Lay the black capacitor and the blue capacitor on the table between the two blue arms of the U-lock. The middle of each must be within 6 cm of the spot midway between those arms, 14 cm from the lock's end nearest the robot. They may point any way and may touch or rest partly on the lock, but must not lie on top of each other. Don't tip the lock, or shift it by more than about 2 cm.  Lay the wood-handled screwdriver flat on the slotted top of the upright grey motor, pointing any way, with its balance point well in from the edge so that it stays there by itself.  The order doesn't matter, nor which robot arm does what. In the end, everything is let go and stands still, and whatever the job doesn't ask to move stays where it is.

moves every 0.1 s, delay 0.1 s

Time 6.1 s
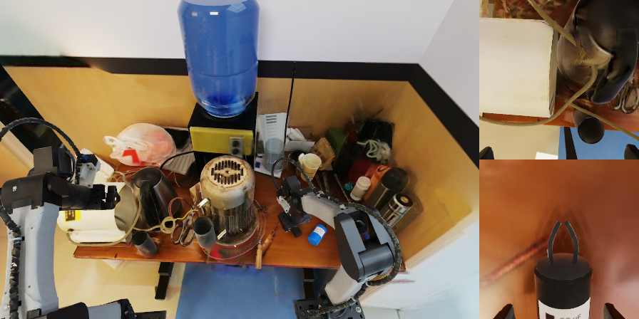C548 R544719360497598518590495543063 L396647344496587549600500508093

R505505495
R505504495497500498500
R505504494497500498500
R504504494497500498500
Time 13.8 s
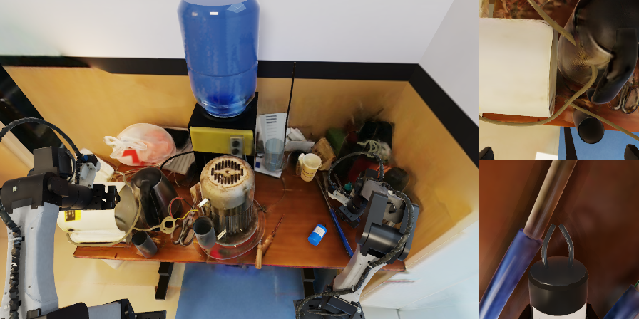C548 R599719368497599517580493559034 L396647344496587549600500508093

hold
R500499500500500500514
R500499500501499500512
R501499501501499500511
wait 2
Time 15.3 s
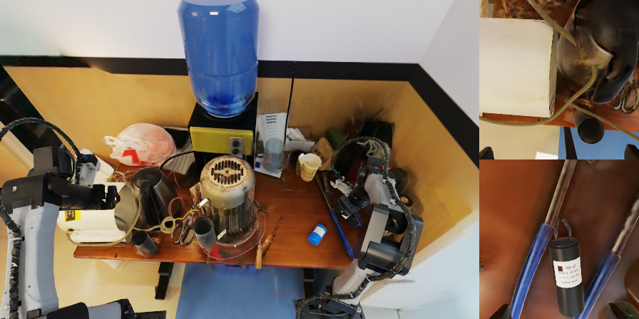C548 R593702366498598520588492548068 L396647344496587549600500508093

R476500476497532499500
R479496479499533498500
R480495481500533497500
R480495481500534497500
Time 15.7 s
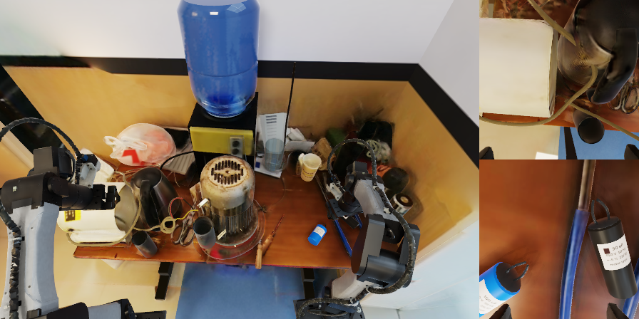C548 R584702360500599517597496523068 L396647344496587549600500508093

R480497480500534497500
R481497480500534497500
R481497479500534497500
R482496480500535497500
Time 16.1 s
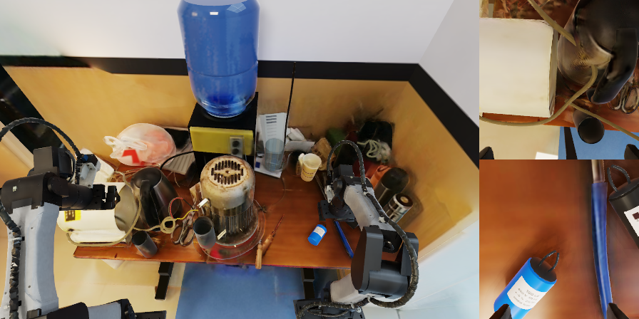C548 R576702355504599515600496495068 L396647344496587549600500508093

R482497479500535496500
R484497480500533496500
R491498484501526496500
R495497485501524496500
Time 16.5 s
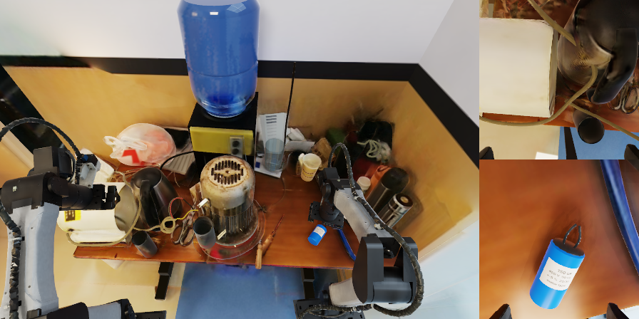C548 R568702350507599512595497468068 L396647344496587549600500508093

R497497487501521495500
R495497487501519495500
R497498488501516495500
R500498490501513495500
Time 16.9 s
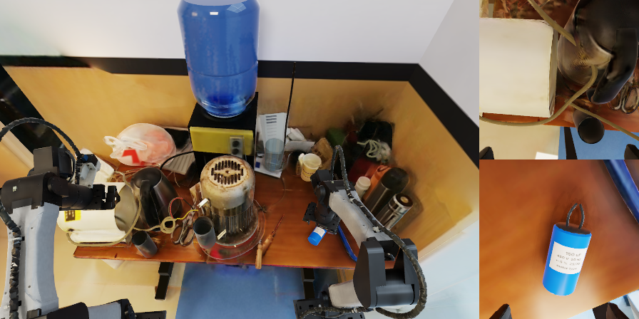C548 R564701347509599510588497452068 L396647344496587549600500508093

R501498490501512495500
R500498491501511495500
R499497490501511495500
R501497491501510495500
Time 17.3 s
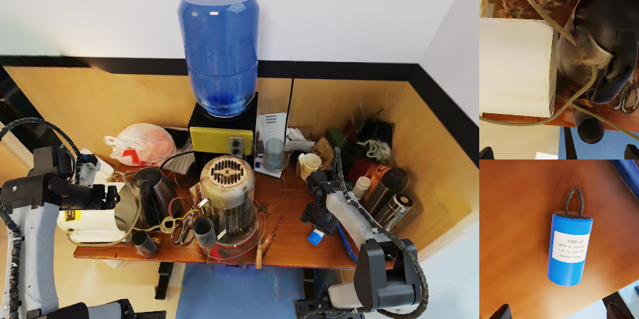C548 R562702345510599508582497443068 L396647344496587549600500508093

R504497492501508494500
R506498494501505494500
R507498495501503494500
R507498496501502494500
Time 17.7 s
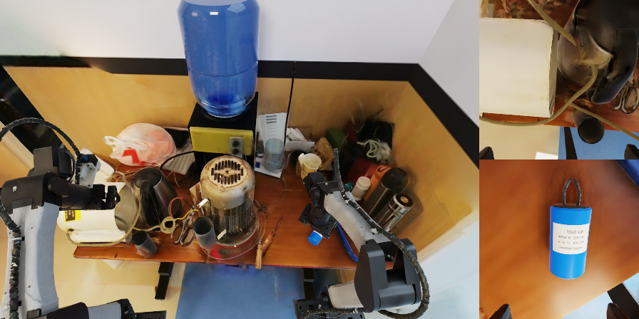C548 R560701344510599507579496439068 L396647344496587549600500508093

R507498496501501495500
R507498496501501495500
R507498496501501495500
R507498496501501495500
R507498496501501495500
R507498496501501495500
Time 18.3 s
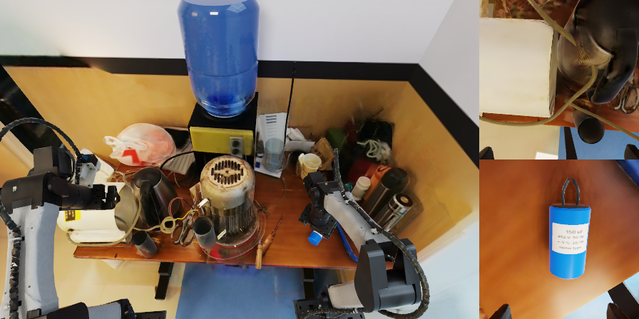C548 R560701344511599507578496438068 L396647344496587549600500508093

R506498496501501495500
R504498497501500496500
R503499499
R502500499
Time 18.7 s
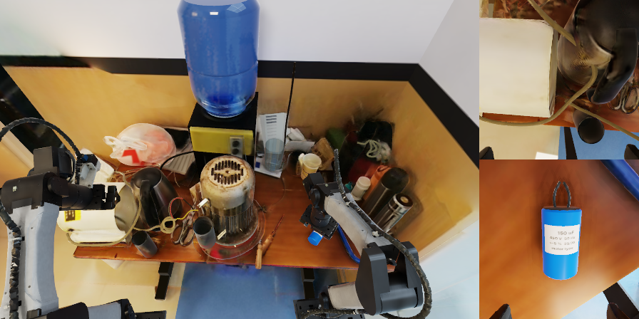C548 R562701343514599508578494438068 L396647344496587549600500508093

hold
hold
hold
hold
R504512503
